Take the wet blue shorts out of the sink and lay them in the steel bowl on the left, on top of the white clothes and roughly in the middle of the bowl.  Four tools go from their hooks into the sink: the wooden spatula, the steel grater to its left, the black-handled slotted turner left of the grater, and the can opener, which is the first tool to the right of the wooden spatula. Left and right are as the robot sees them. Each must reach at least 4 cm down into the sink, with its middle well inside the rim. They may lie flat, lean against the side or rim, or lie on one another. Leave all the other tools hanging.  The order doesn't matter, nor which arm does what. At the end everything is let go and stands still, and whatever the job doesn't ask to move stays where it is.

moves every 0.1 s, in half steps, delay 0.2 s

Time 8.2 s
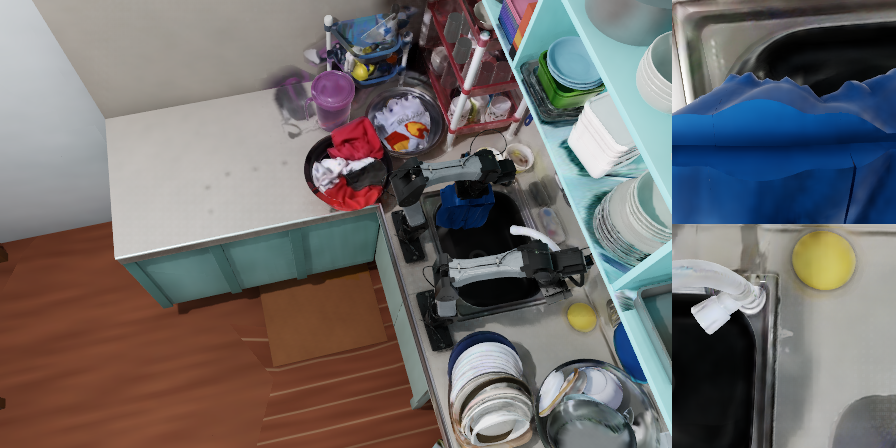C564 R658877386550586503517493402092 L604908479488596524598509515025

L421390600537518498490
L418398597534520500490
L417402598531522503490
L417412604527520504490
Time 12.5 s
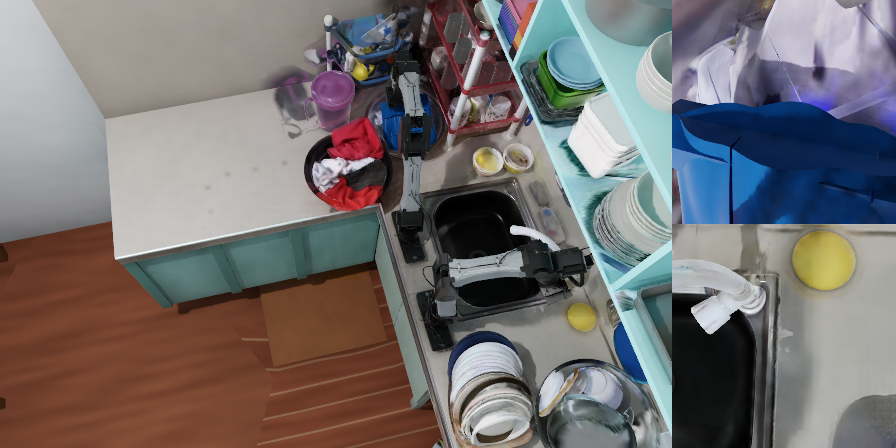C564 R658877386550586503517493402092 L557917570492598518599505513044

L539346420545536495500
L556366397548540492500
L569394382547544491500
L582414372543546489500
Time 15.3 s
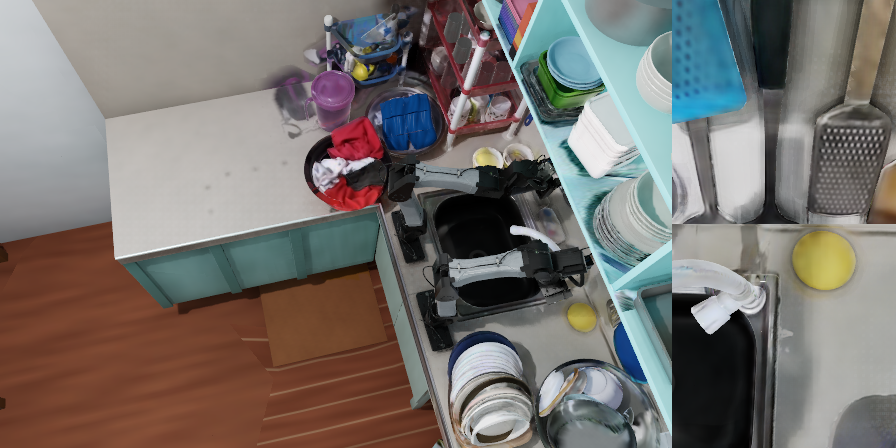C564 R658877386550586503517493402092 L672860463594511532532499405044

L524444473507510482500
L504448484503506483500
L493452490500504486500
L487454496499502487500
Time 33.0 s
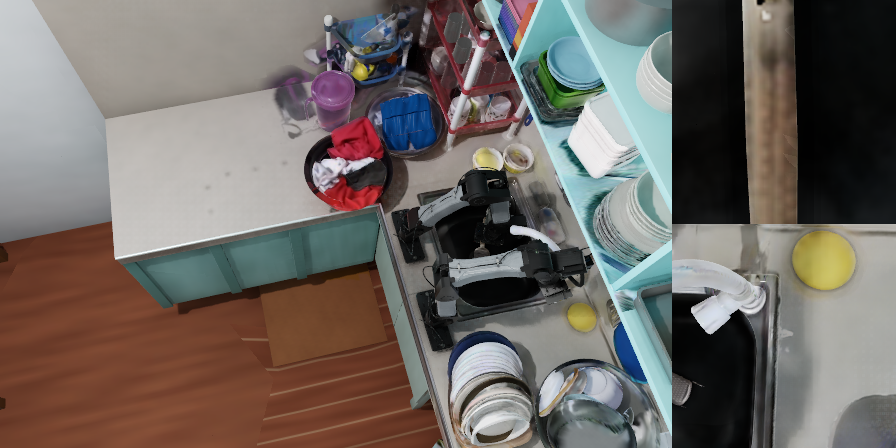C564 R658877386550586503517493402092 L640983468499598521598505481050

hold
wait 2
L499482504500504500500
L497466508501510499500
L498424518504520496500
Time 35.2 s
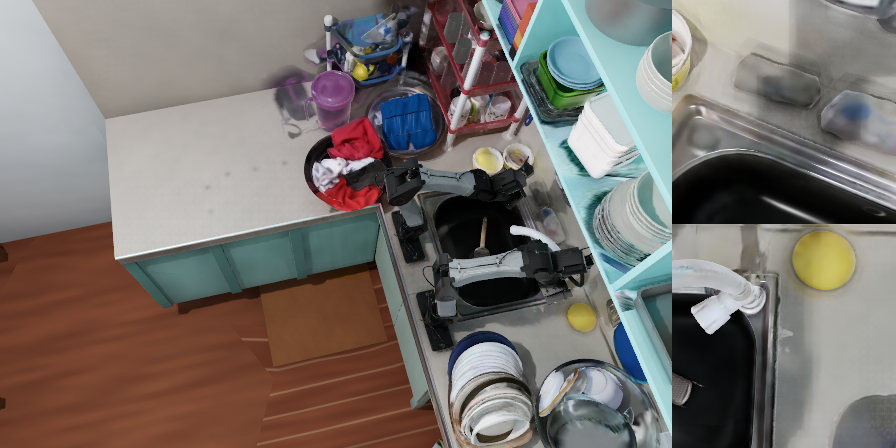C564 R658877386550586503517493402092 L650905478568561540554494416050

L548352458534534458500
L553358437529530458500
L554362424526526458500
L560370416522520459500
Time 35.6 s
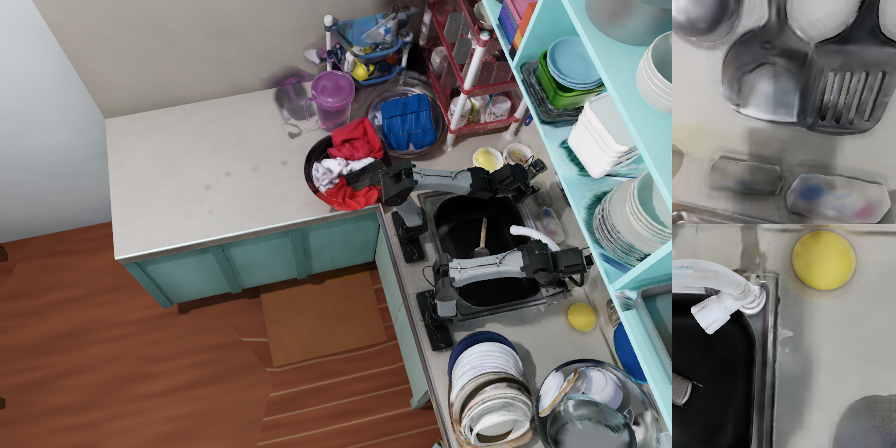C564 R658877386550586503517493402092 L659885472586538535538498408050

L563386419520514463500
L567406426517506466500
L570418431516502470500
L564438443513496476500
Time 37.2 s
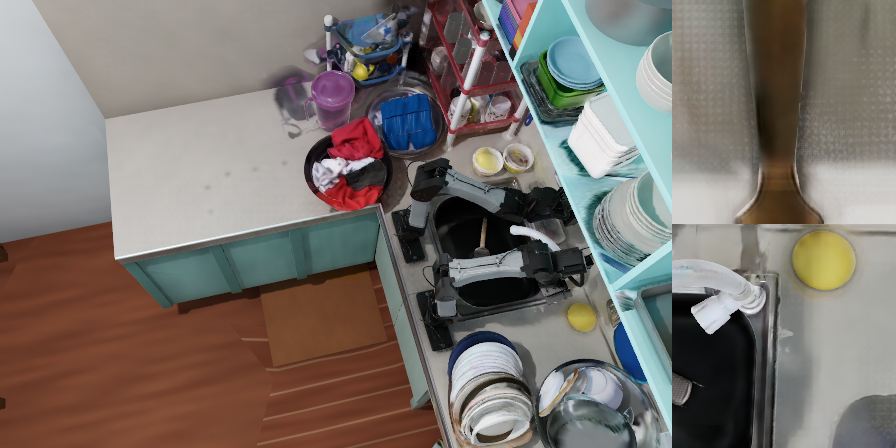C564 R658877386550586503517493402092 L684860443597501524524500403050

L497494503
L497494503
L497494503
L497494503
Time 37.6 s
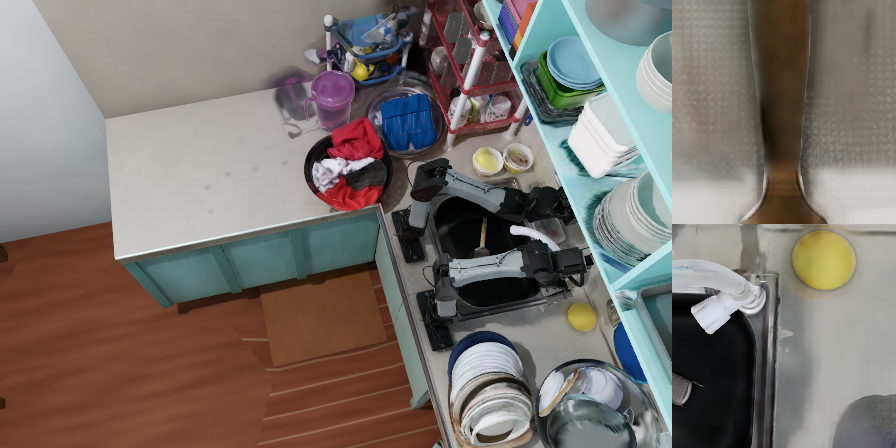C564 R658877386550586503517493402092 L684860443597501525525501403050

L497494503
L499494501
L497494500
L497494500
L497496500
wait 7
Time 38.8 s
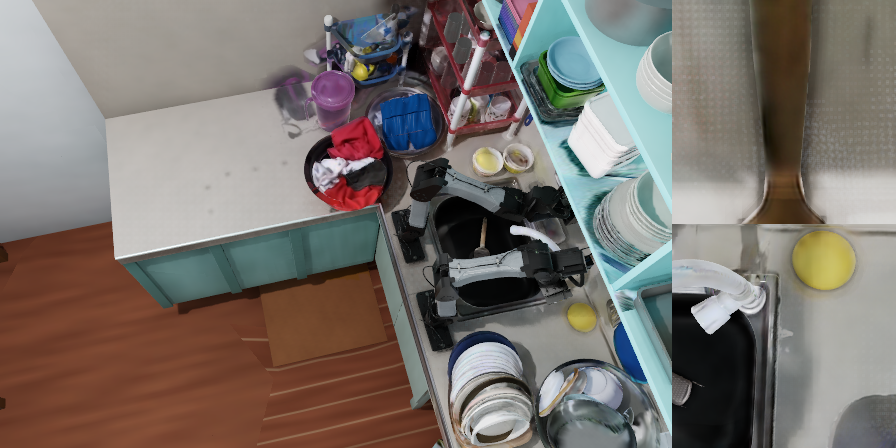C564 R658877386550586503517493402092 L684859443597500525525501403050

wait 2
L511502503
L523502506
L551502515
L580516525
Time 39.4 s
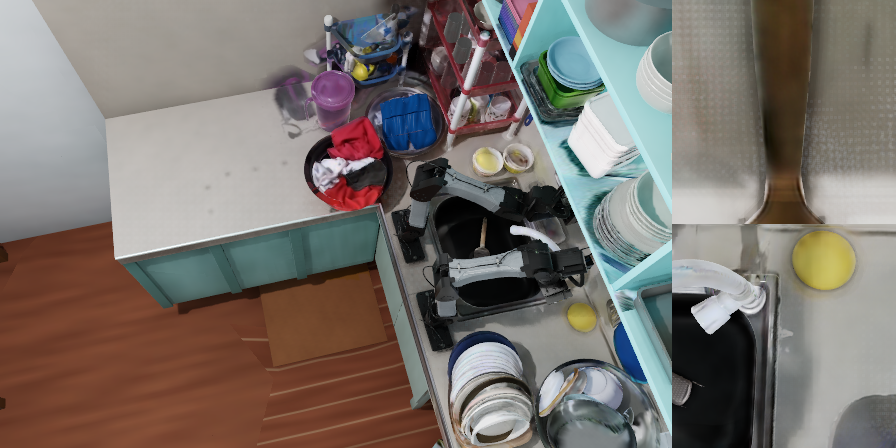C564 R658877386550586503517493402092 L684857443597499525525500403050

L590536521501502507500
L583546511501504510500
L564538502503506509500
L548530500501506507500
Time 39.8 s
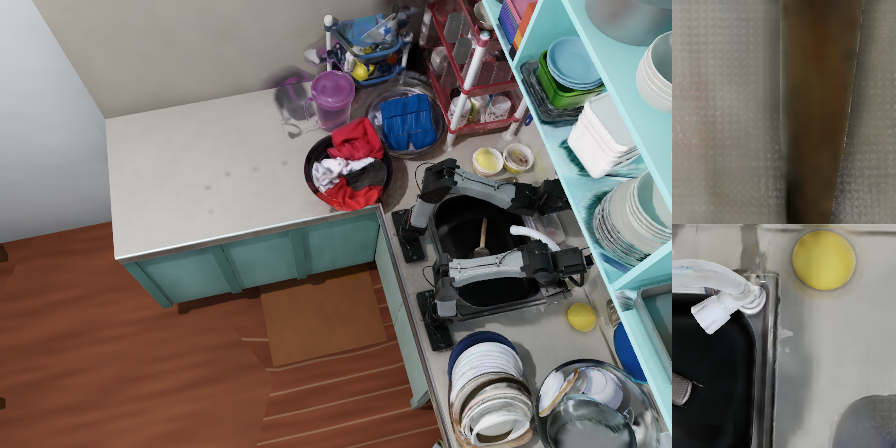C564 R658877386550586503517493402092 L694855448596498528528499404050

L535530499500506506500
L531532497501504507500
L527538496501504507500
L524538496501504507500
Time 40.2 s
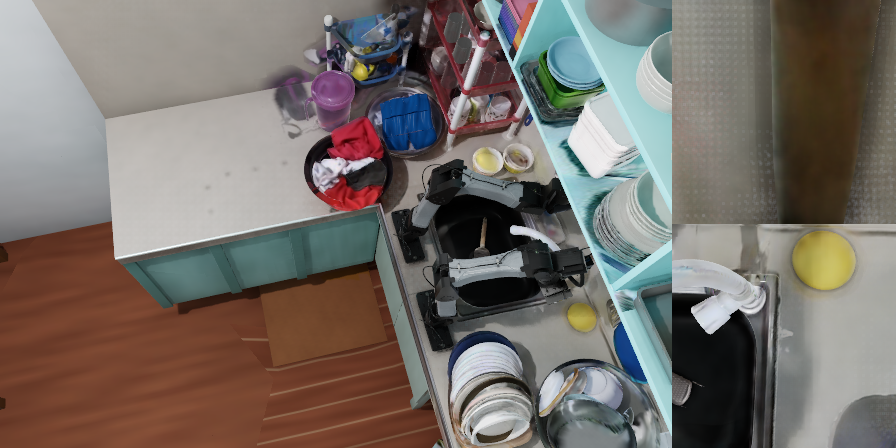C564 R658877386550586503517493402092 L698854449596497527527499404050

L523538497501502507500
L523538497501502507500
L523538497501502507500
L518532499501502507500
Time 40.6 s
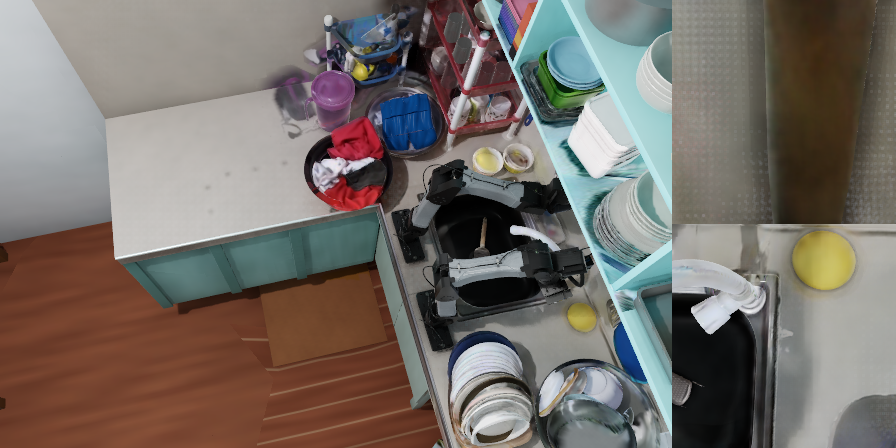C564 R658877386550586503517493402092 L699855448597498526526499403050

L510516499500502503460
L504506499500502500460
L499506499500502500472
L497508500500500500479
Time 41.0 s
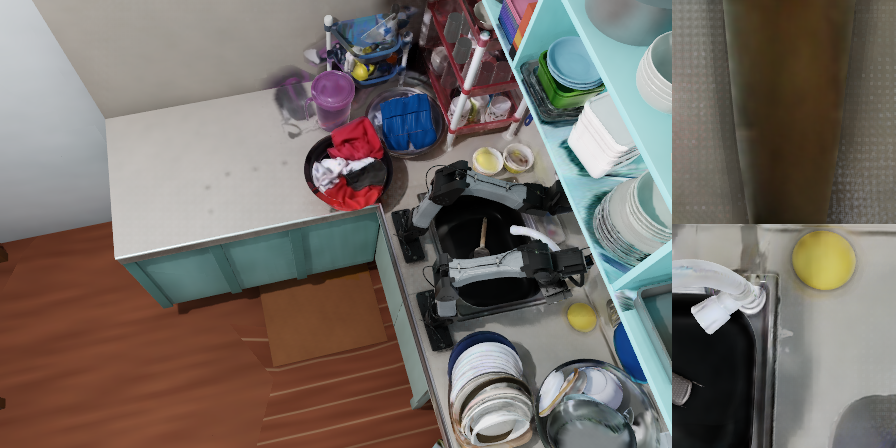C564 R658877386550586503517493402092 L700858448597500525525500403023

L499508499501500501479
L499508499501500501478
L497508500
L497508500
L497508500
L497508500
L497508500
L497508500
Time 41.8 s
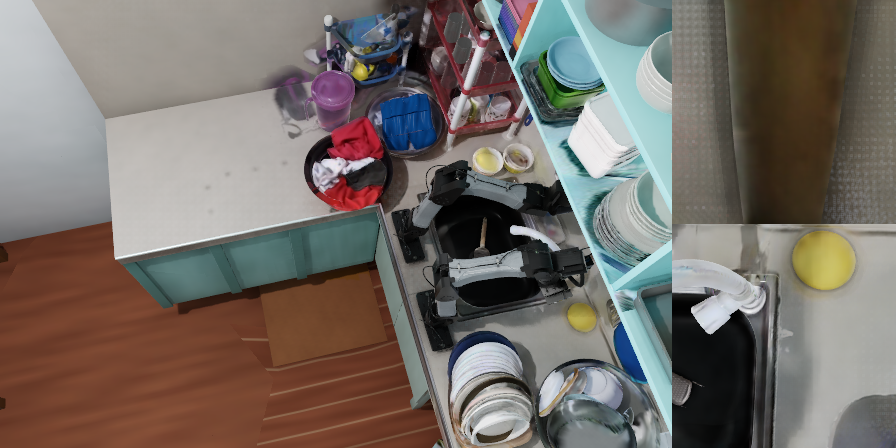C564 R658877386550586503517493402092 L700858448597500525525500403023

L499508499
L497508500
L497508500
L499508499
L499508499
L499508499
L497508500
L496498499
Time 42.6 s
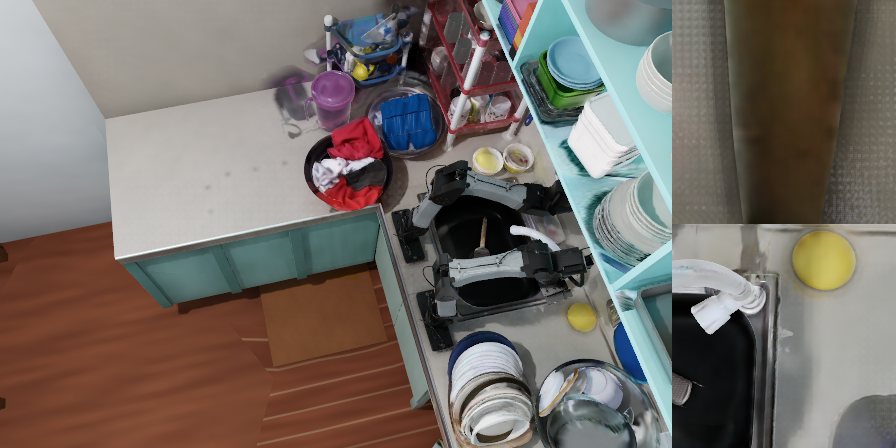C564 R658877386550586503517493402092 L700858448597499525525500403023

L494488497
L493476496
L493464496
L493456496
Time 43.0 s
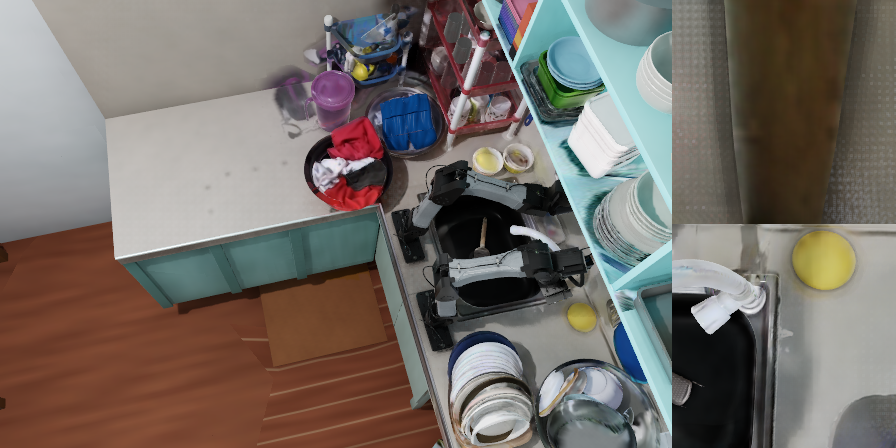C564 R658877386550586503517493402092 L700858448597500525525501403023

L493448496500500494490
L489440494499500490490
L483434491499500487490
L476434490499500484490
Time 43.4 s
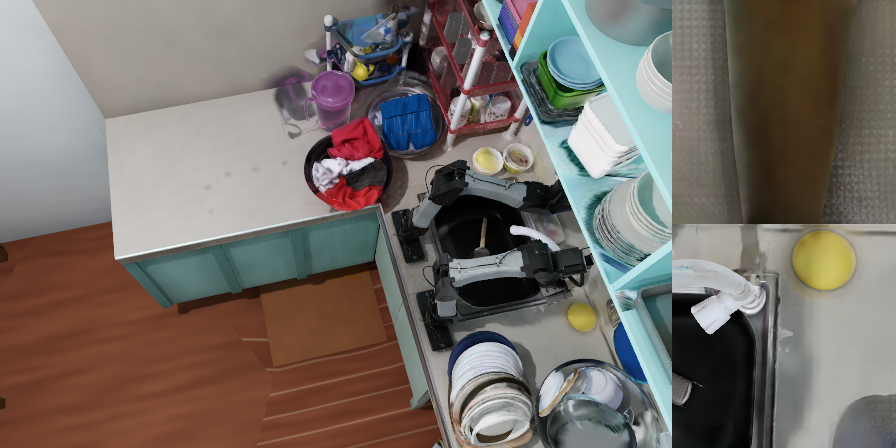C564 R658877386550586503517493402092 L700857448597503525525503403023

L466430488499500482490
L458432488499500482490
L448436487499500484490
L458446491499500487490
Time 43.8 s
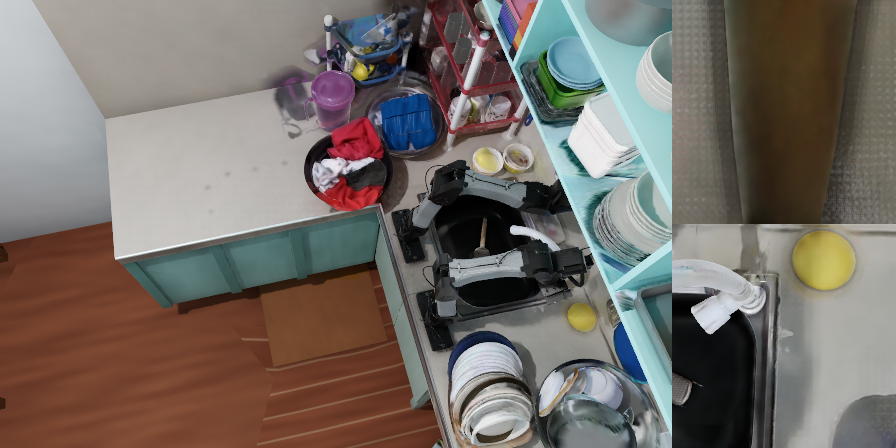C564 R658877386550586503517493402092 L699855447597501525525502403023

L469454497497498489490
L480460503499496490490
L482464501499496490490
L482462501499496490490
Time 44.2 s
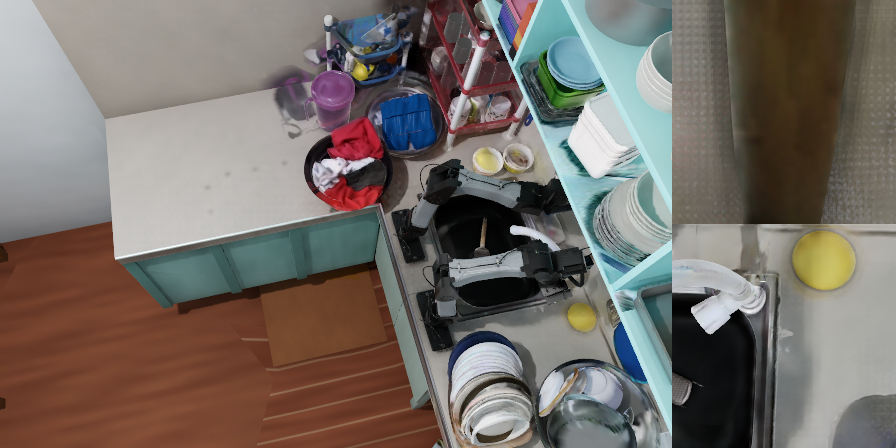C564 R658877386550586503517493402092 L695853446597499523523502403023

L482464501497496491490
L483466503497496491490
L487472504497498494490
L494482503
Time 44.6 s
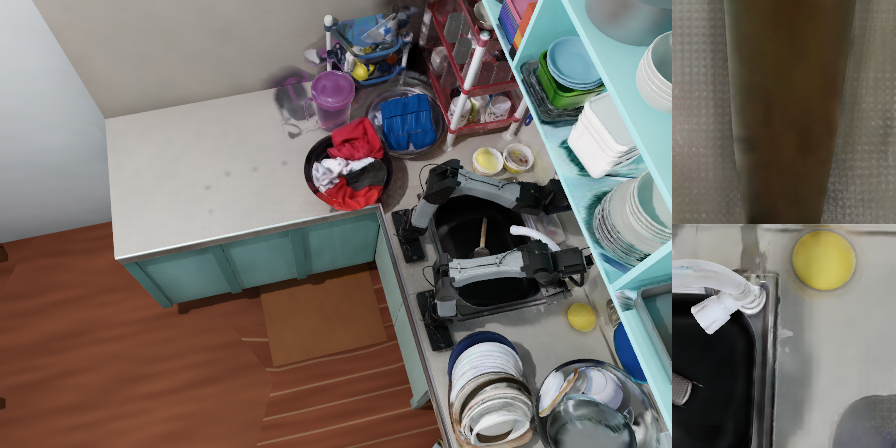C564 R658877386550586503517493402092 L694851445597497524525502403023

L499490501
L500494500
L501494499
L501494499
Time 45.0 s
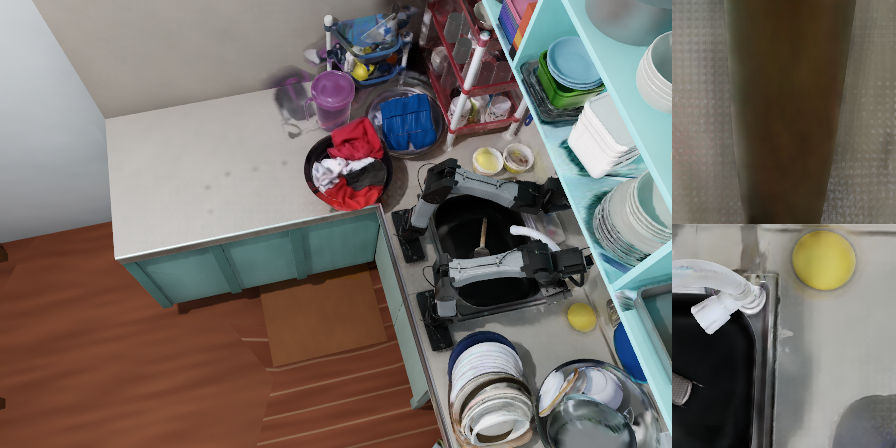C564 R658877386550586503517493402092 L693849446597496525525501403023

L500494500
L500494500
hold
hold
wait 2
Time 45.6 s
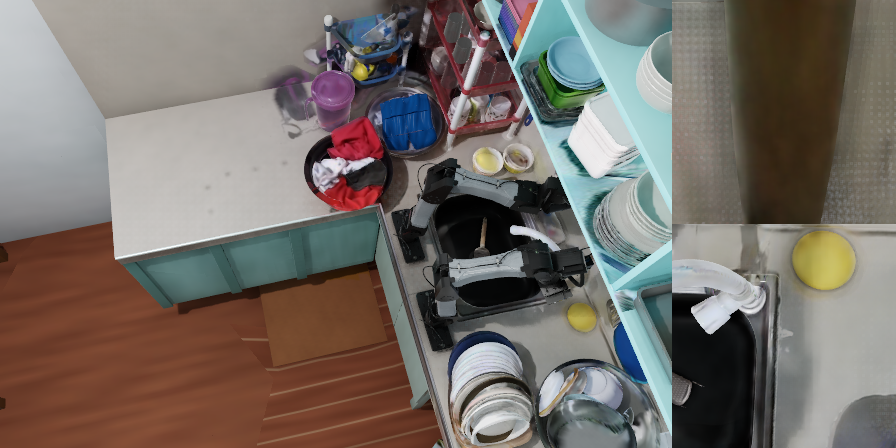C564 R658877386550586503517493402092 L693848446597495525525501403023

hold
L483502494
L466502491
L442516509500498506490
L429536530498496513490
L430568571496494527490
L434588598493492535490
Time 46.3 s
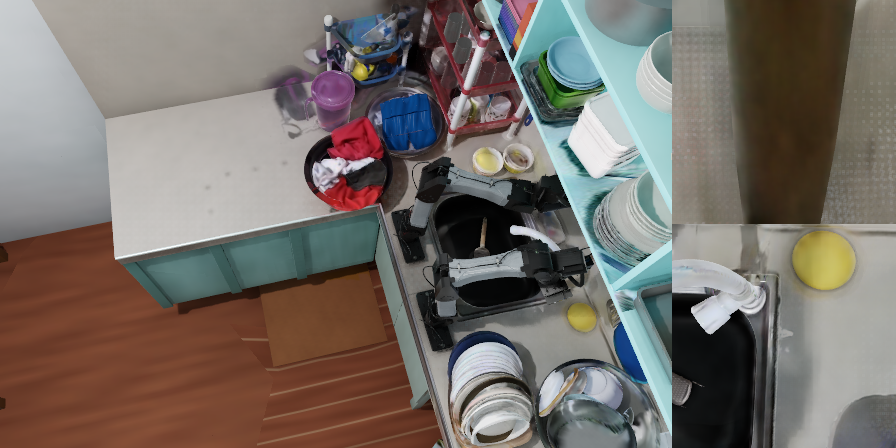C564 R658877386550586503517493402092 L685847446597496524524500403023

L440602613490490538490
L441608597487496538490
L441624574483498539490
L441638560481498541490
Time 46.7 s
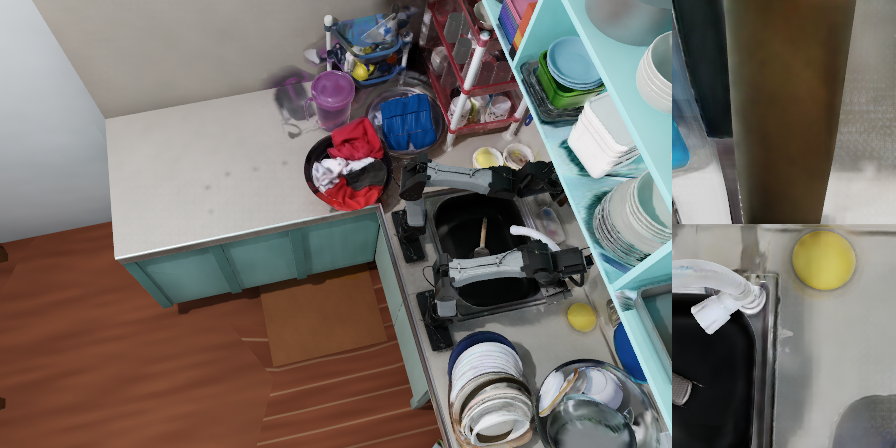C564 R658877386550586503517493402092 L672857465593516533533503406023

L440650542480496542490
L439658535481494544490
L437662531480492545490
L437664531478490544490
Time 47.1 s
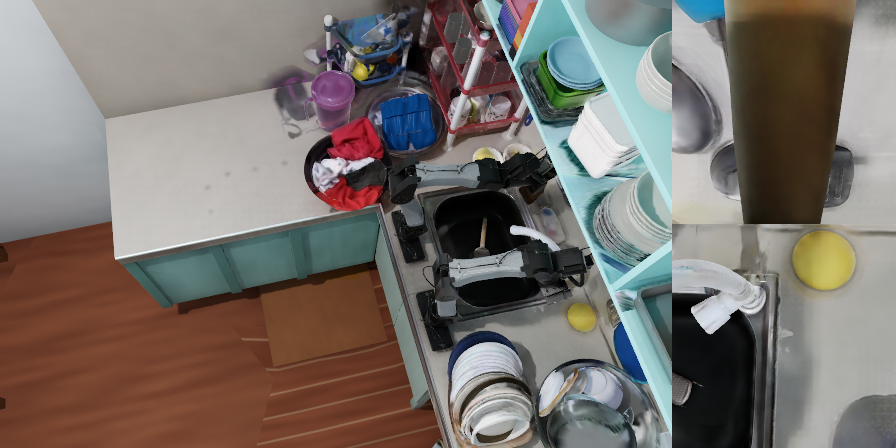C564 R658877386550586503517493402092 L661876474585540535537503407023

L438666525478488544490
L438668519476488544490
L439670512474486545490
L439674507474484545490
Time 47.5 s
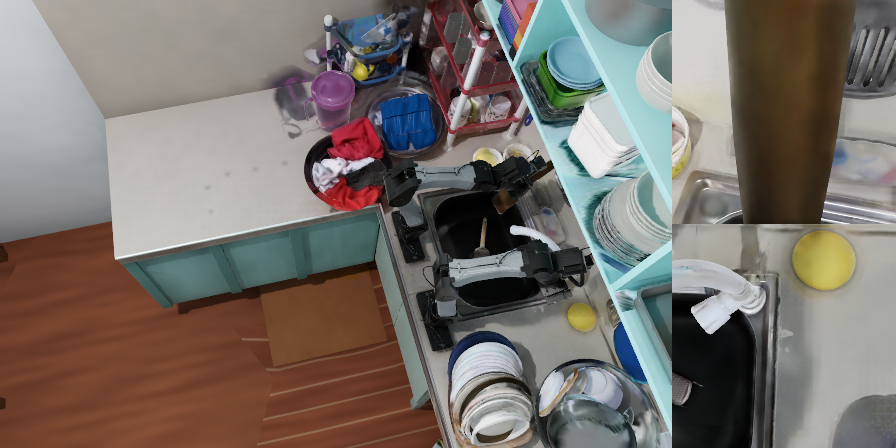C564 R658877386550586503517493402092 L652899480570561536543503410023

L442684498471482548490
L439694492468482551490
L438692488468480551490
L438690485468478548490
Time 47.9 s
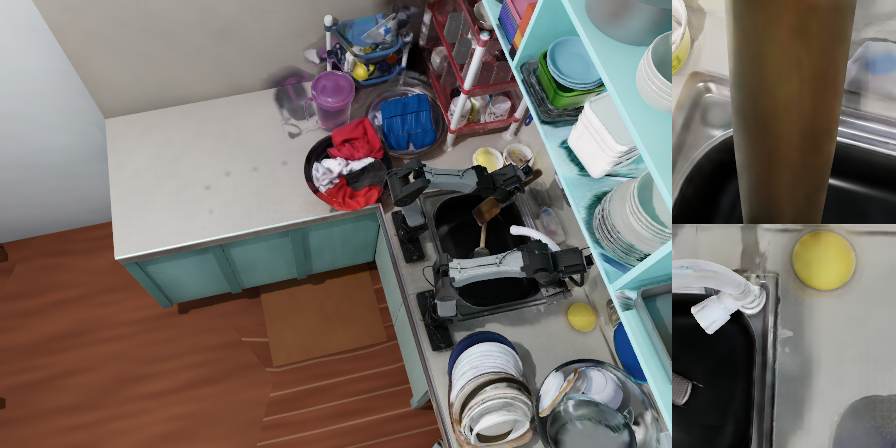C564 R658877386550586503517493402092 L645921480553579533550503413023

L438684482470478546490
L435682482468478548490
L438666482471480542490
L441652482474482537490
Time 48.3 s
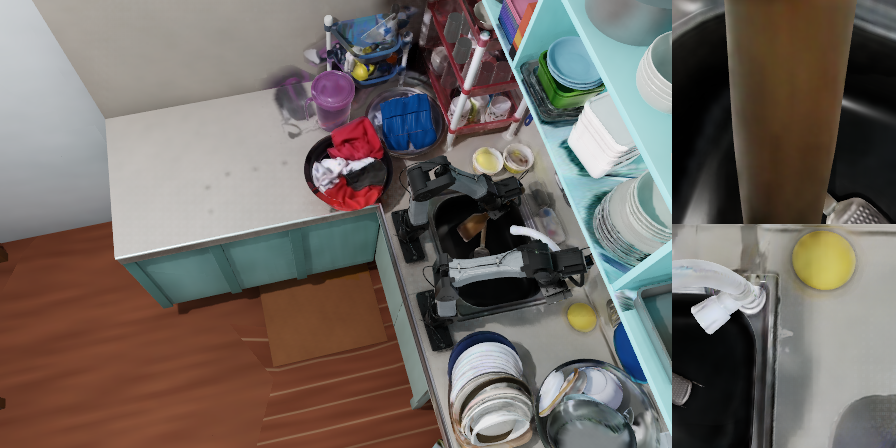C564 R658877386550586503517493402092 L639947479529593524558503418023

L448628481479486530490
L449616483481490527490
L453604484484492521490
L455596485486494520490
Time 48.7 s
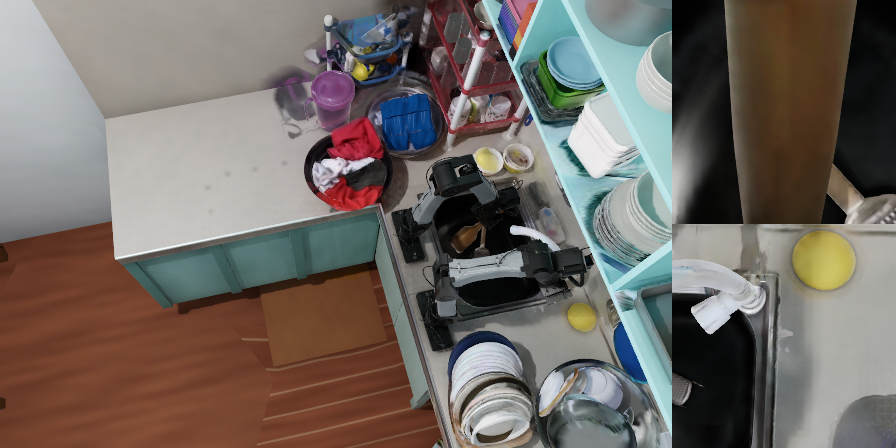C564 R658877386550586503517493402092 L637966478515597517563504422023

L455582485487494518490
L455572485489496517490
L463556488490496513490
L465548490491496511490
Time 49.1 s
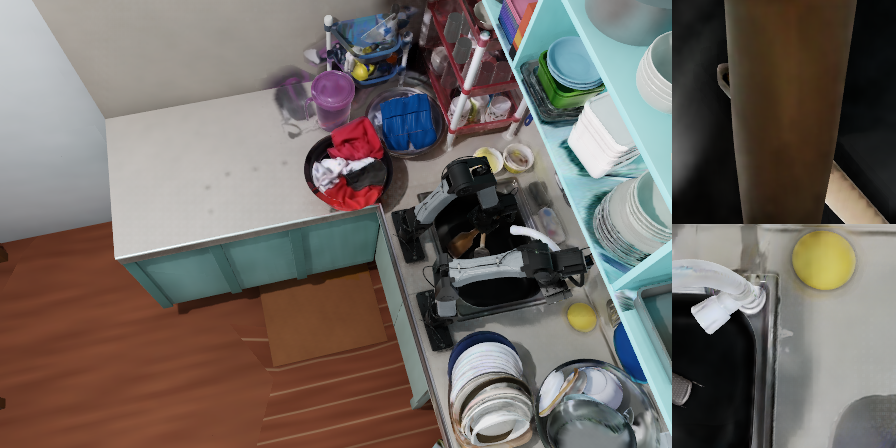C564 R658877386550586503517493402092 L636977477510599514564504423023

L466536491493496510490
L468528493496498510490
L469526494496498510521
L469524494496498510521
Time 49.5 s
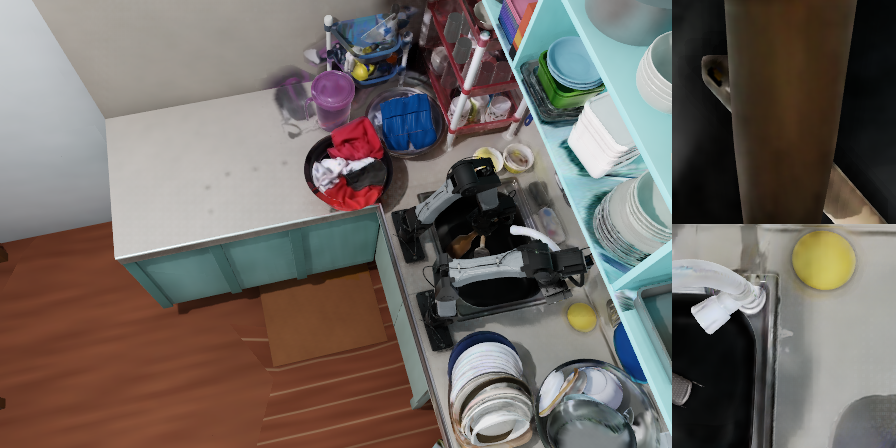C564 R658877386550586503517493402092 L635979477509599513564504424023

L469524494494498508516
L469524494494498508500
L472522494494498508500
L473516493496500507500
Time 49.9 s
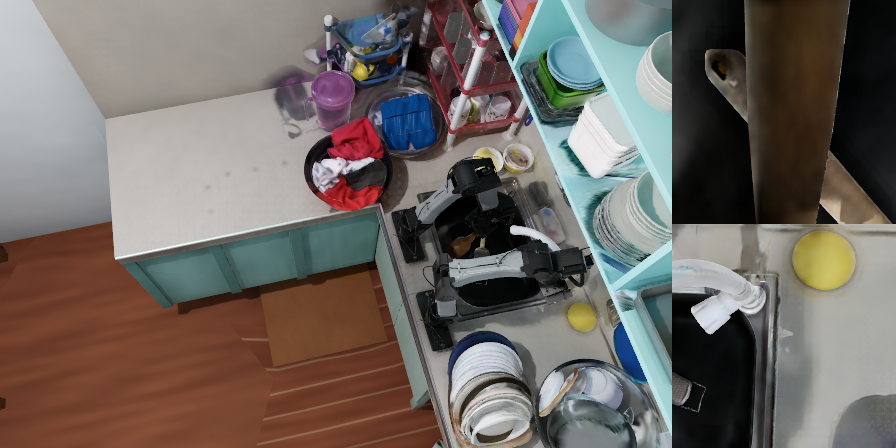C564 R658877386550586503517493402092 L635981477508599512565504424042

L482508496
L490504498
hold
hold
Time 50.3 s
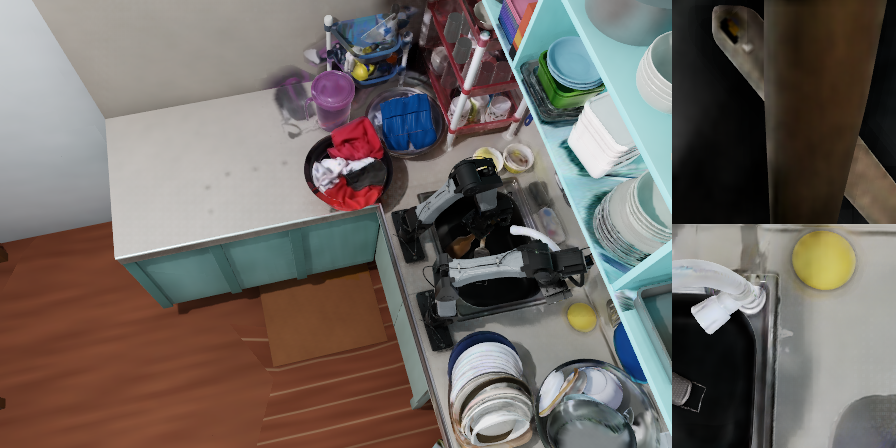C564 R658877386550586503517493402092 L631982476505599510565505424042

hold
L497482500501502499500
L497464503504504496500
L500420506509508489500
L510380510514510480500
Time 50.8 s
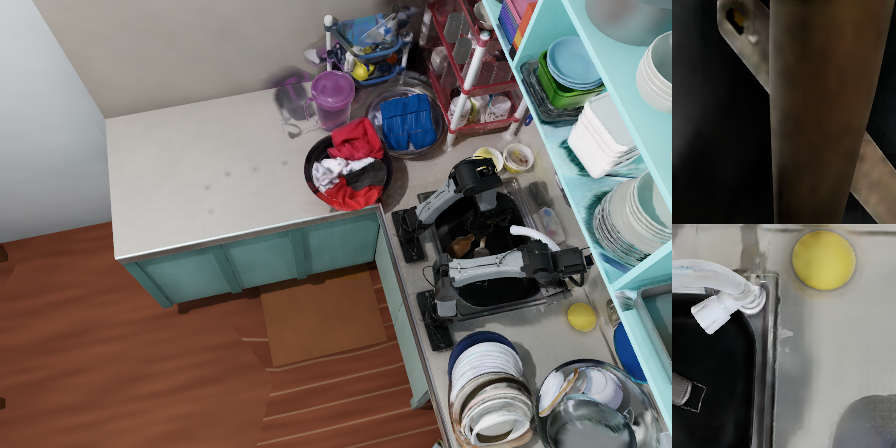C564 R658877386550586503517493402092 L630982476504599510565505424042

L521352513520514472500
L520344514523518469500
L522344517527520468500
L530348516530522462500
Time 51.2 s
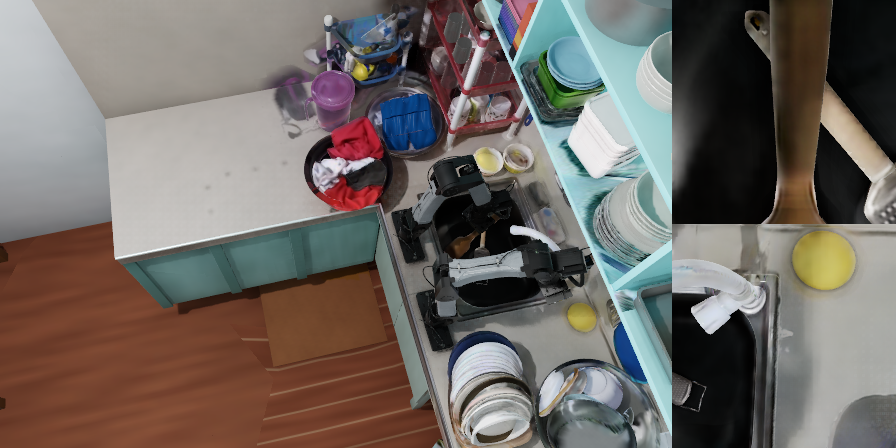C564 R658877386550586503517493402092 L630962476516598514562501422042

L545352517533526456500
L556350517534526452500
L562346518536528451500
L571338518537528447500
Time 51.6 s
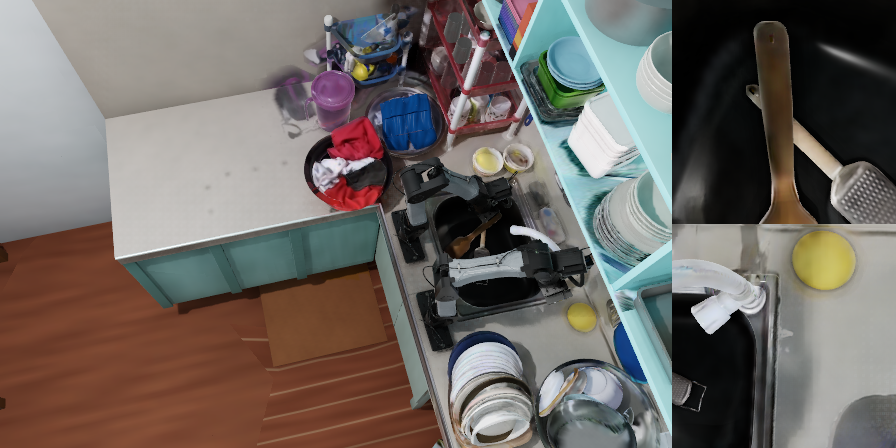C564 R658877386550586503517493402092 L634940478539589523554498416042

L579330515537526441500
L579332509536526442500
L579340501533522442500
L582344492532522441500
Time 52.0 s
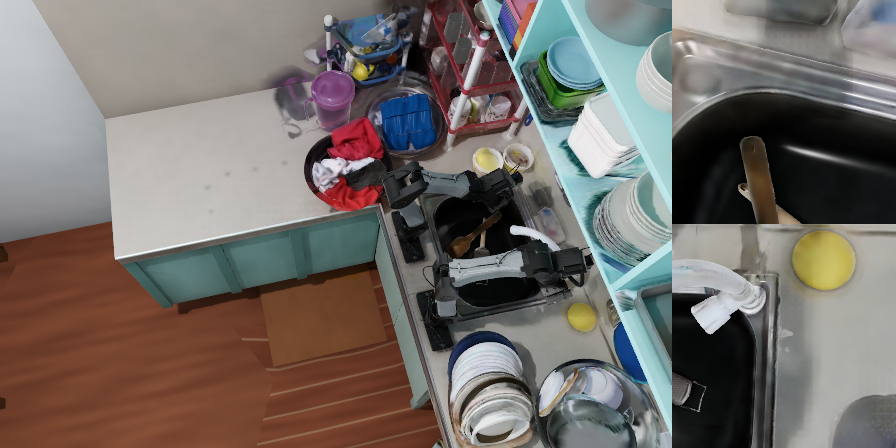C564 R658877386550586503517493402092 L645920480566569529543498410042

L588350481529520441500
L591354473526518441500
L592368468525516445500
L589386468522512451500
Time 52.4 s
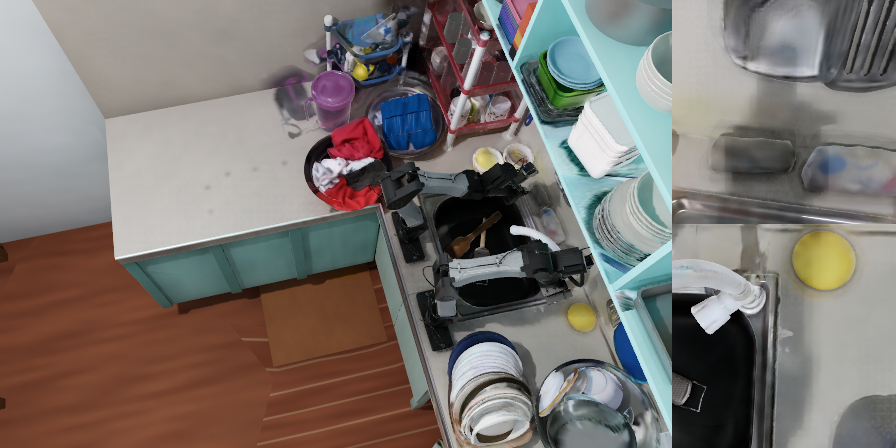C564 R658877386550586503517493402092 L659899479588537530533498406042

L577402472519510456500
L564412477516506462500
L545428483512504472500
L533438488510502479500
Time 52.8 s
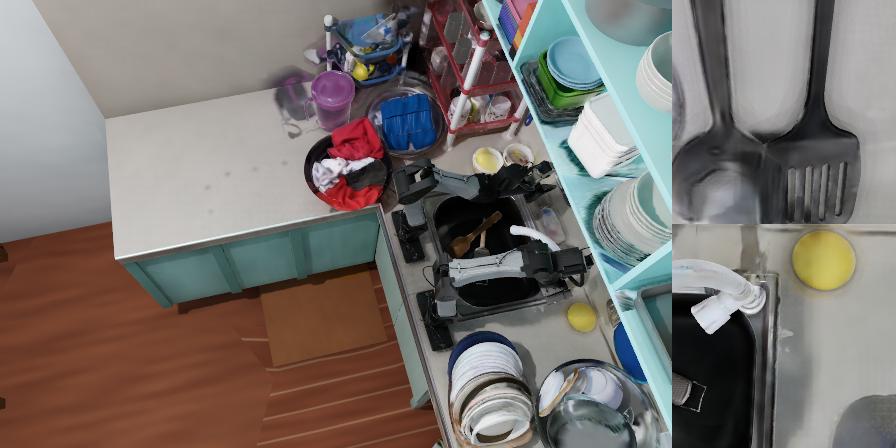C564 R658877386550586503517493402092 L672887475596510526526498404042

L518448490509500486500
L511454492506500489500
L507458493504500490500
L506460494504500490500
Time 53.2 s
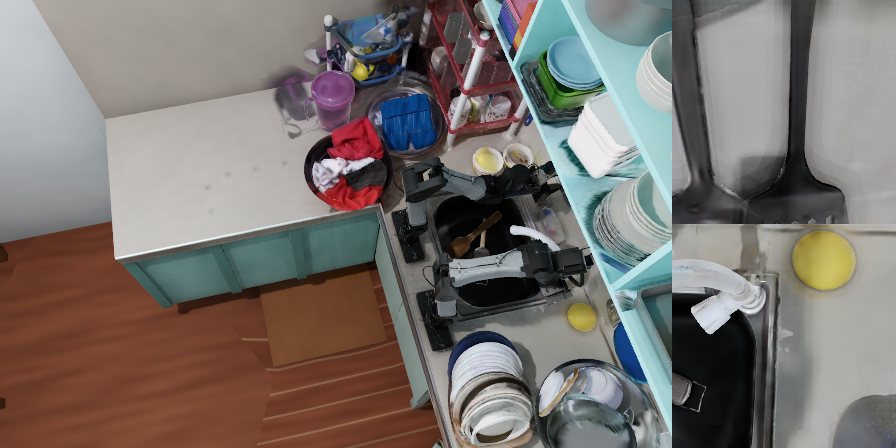C564 R658877386550586503517493402092 L676885474597505525525499403042

L506460494504500490500
L506460494503500492500
L504468496503500494500
L500482497
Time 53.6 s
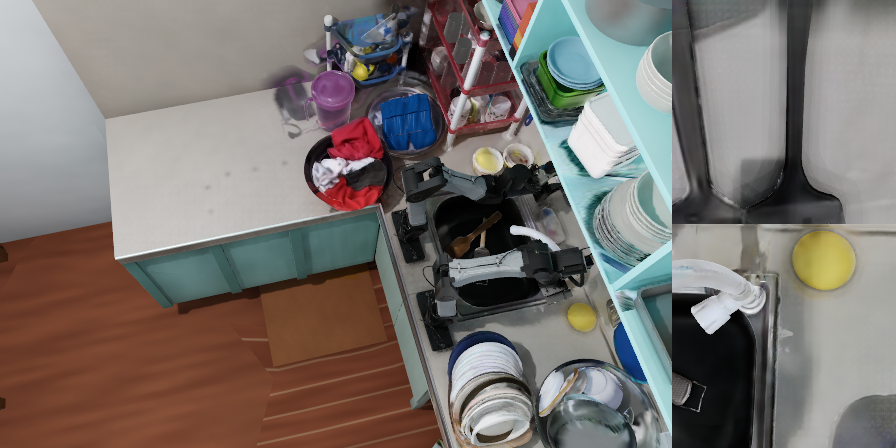C564 R658877386550586503517493402092 L676882474597502525525499403042

L499494499
hold
hold
hold
